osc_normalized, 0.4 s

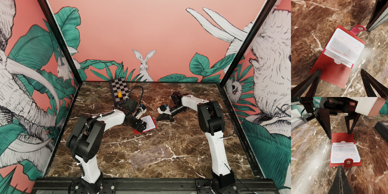R 375 -29 41, -29 83 -47, 95 32 -1, 0. L 338 94 43, 23 -39 -89, -62 -76 17, 92. Camera -124 67 878, 64 -1 -77, 0 -100 2

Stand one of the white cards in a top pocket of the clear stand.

[-0.036, 0.097, -0.092, -0.001, 0.004, 0.007, 1.00, -0.014, 0.027, -0.011, -0.075, -0.192, -0.365, -1.00]
